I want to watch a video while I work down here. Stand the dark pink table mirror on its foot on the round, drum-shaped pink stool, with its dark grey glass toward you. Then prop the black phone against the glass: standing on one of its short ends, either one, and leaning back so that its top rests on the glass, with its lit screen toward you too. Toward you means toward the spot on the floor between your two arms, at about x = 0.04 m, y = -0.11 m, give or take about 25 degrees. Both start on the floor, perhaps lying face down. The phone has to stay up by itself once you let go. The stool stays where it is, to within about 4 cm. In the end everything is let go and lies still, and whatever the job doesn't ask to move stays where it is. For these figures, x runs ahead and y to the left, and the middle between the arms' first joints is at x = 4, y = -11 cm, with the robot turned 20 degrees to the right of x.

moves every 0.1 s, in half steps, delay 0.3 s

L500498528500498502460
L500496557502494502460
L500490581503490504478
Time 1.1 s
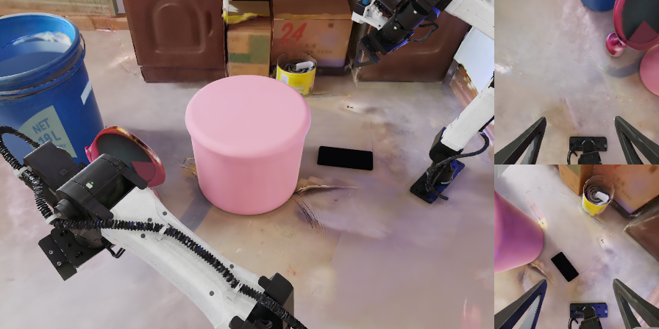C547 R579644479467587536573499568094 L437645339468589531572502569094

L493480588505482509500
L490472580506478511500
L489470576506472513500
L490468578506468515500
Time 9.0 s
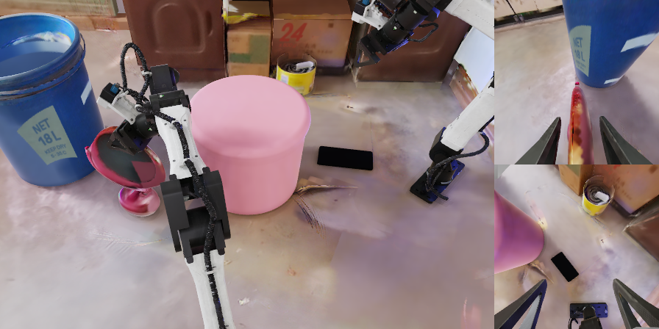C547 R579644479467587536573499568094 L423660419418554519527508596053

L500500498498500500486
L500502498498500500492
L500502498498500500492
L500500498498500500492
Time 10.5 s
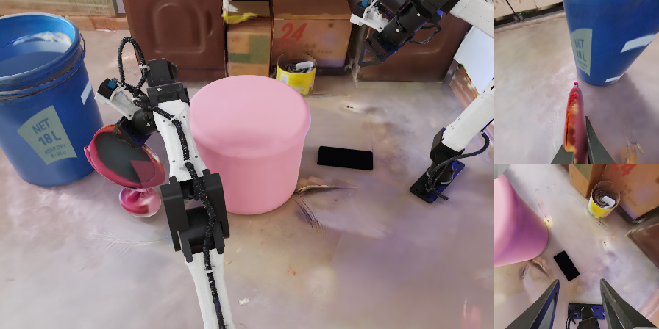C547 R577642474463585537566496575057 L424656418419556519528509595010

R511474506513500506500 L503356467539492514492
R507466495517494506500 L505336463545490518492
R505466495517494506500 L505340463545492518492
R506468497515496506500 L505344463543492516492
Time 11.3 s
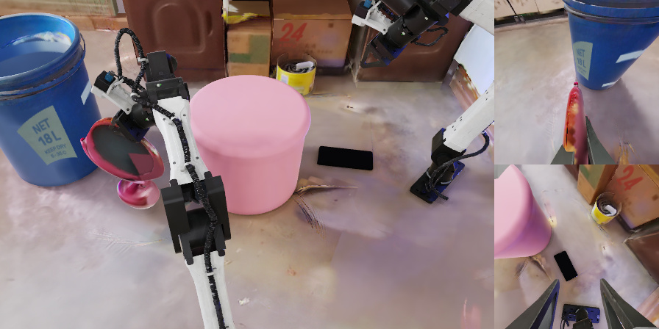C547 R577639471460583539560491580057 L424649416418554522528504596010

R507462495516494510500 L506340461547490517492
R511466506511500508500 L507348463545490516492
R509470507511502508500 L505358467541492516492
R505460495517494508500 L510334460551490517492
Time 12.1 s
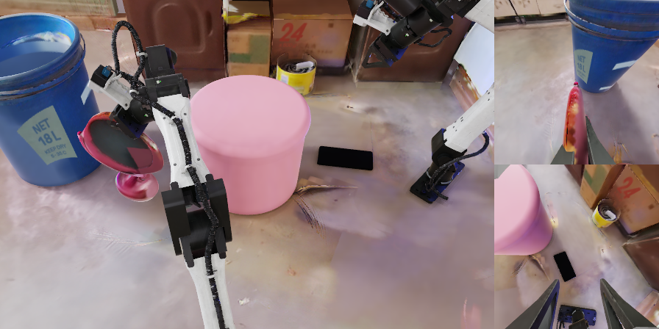C547 R576636467456580541554486583057 L425642415418551525526496596010

R503472493513494506500 L509368466541492516492
R505466491517492508500 L518358457547492515492
R503468491515492506500 L518364459545492514492
R502462484517486508500 L523346452555490514492
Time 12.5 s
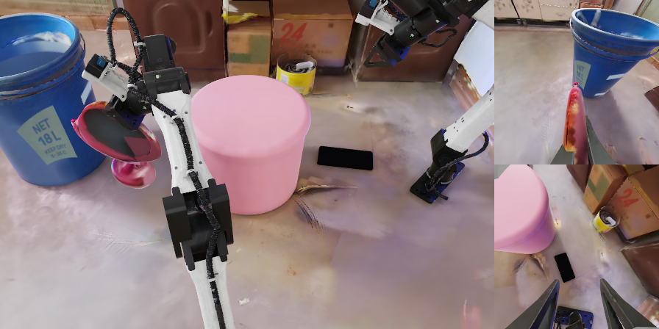C547 R576634465454578543551484585057 L425635413416547527525489596010

R505466493515492508500 L520360459548490513492
R504462483519486507500 L528344455557492514492
R505466491515492508500 L526358460550494513492
R504472497511496506500 L525372462546494511492
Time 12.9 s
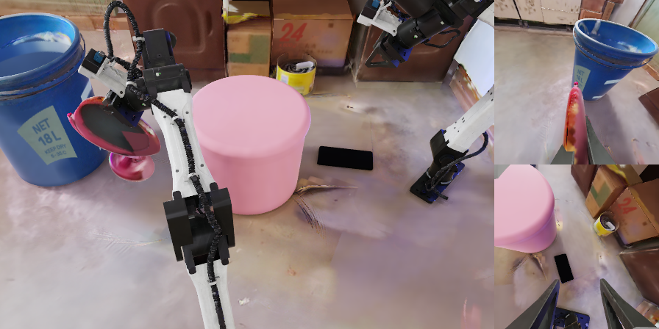C547 R575632462450575543544479587057 L426629411415544529524483596010

R503468493515492506500 L534358456552494512492
R503470493515494506500 L530366459550494511492
R501464482519486507500 L543346451560496511492
R505468493515492506500 L537352452556496510492
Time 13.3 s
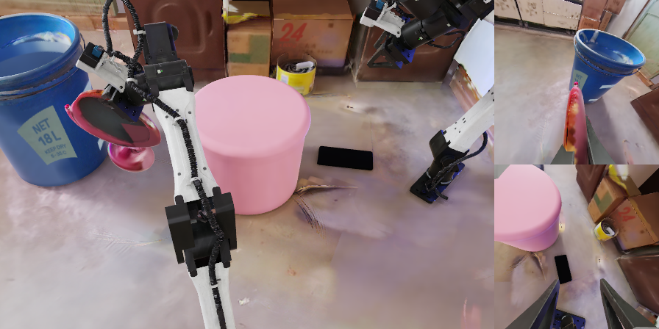C547 R575630460447573544539475588057 L427624409415542531523478595010

R508472499511496506500 L530364455552494510492
R508468497515494508500 L531362453556494508492
R503464481521486507500 L545356451561496505492
R504466483519488507500 L544362453559498505492
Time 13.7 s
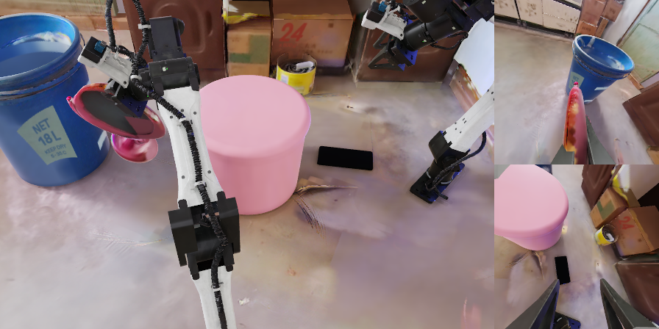C547 R574628456444570544533470590057 L431617408414538535524470592010

R504470499513496506500 L538370454554498506492
R504466497517492508500 L544360445561498503492
R502464488519488507500 L547362446563498503492
R502468488515490508500 L543370449559498501492
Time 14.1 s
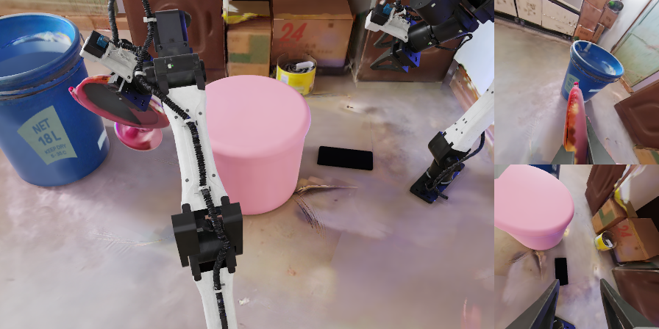C547 R573626453440567544526464590057 L434612407415536538524462589010

R500460484522488509500 L559364447566504498492
R501464494518492509500 L545374449561500499492
R497460480524486509500 L561370446568504494492
R496462486520490509500 L555378451564504492492
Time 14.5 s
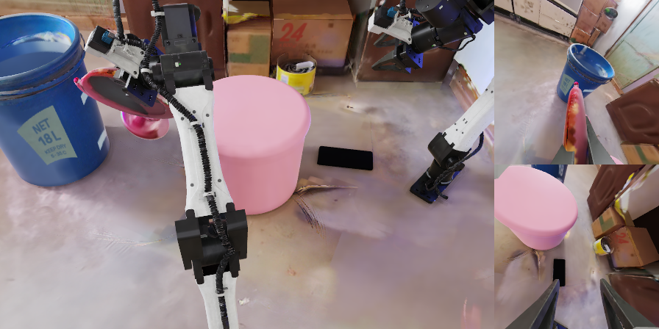C547 R573624449436563543519458589057 L438607406416533542525454585010

R490454471526482510500 L572382455569510486492
R484450464532480511500 L586380455574514481492
R485458470528484510500 L574386456570512483492
R479456465532486509500 L581396462571516477492
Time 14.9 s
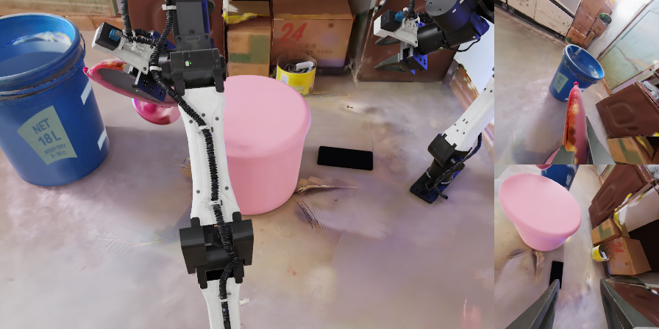C547 R572620444430558542510450586057 L445602404418531548526444579010

R474450459536486511500 L587410471571520471492
R476454463530488512500 L572418479565518472492
R474456461532490511500 L583426490564522468492
R473452455534490513500 L588430493565524464492
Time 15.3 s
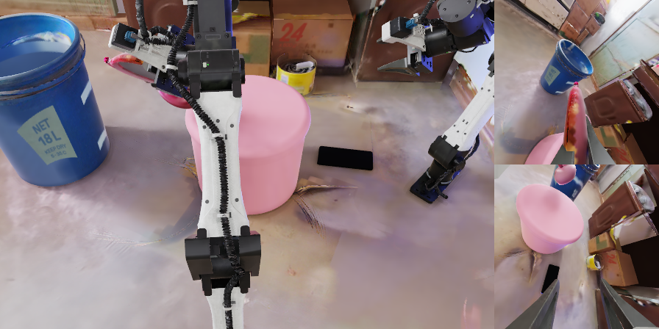C547 R570615435423551539499438578057 L456597402423529557526433570010

R473454454530490514500 L581430490561522464492
R468456450532492513500 L586430491563524462492
R466456446535494515500 L588430493566524458492
R465454443533494515500 L584432491564522458492
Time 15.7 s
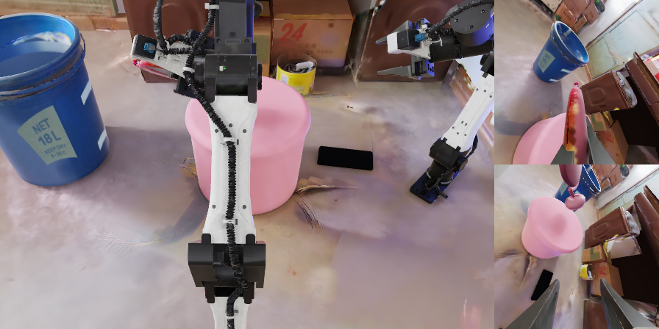C547 R566611425418543537492426567057 L468601404433534566525427564010

R462460437533498515500 L588432495564524456492
R462460435533500515500 L589432499564524452492
R461462429535500515500 L591434500563524450492
R456468436535502515500 L595436498561524448492
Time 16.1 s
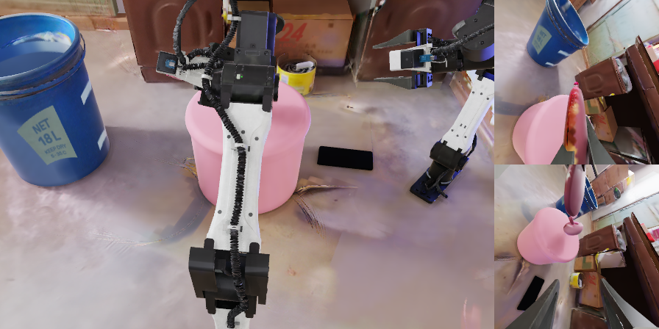C547 R561608415414534538490416553057 L479608405443539573522422559010

R454474448530506514500 L590436497559522449492
R457476458524508513500 L582430496559520449492
R462482463520506511500 L570420496557516451492
R474482474514506510500 L554414496554514457492
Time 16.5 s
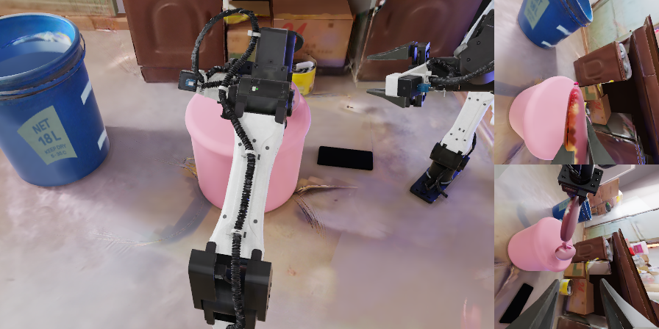C547 R554606404411524540492408537057 L491616406456544578518419556010

R477482493508504511500 L540402496553510462492
R474490504505506507500 L529396494552506466492
R471498508503504506500 L523390491550506468492
R476494514499504506500 L523390491550504470492
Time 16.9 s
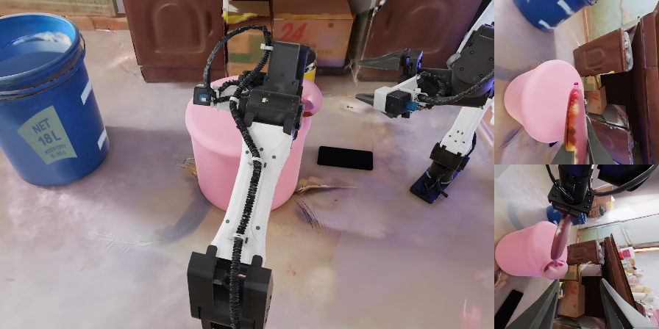C547 R550605399411518542495405530057 L497620407463546581513416553010

R478498513 L523390491550504470492
R481496511 L521390491550504470492
R484494513 L519394493548504473492
R484494513 L512406498543502477492
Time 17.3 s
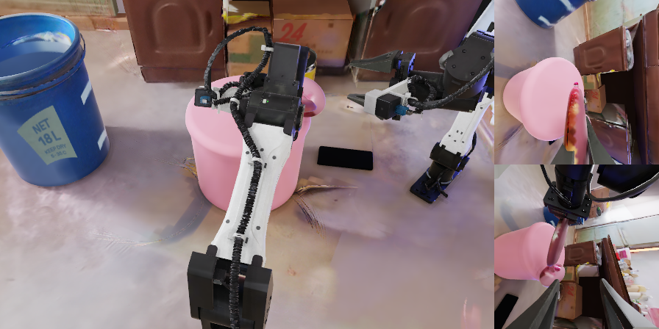C547 R546606399411516544496404527057 L498620406464546581512416552010

R488494512 L507426507536500482492
R493494509494498503500 L506452515525500490492
R497494507494498503500 L505472519516500496492
R501494506494498503500 L504484516510500499492
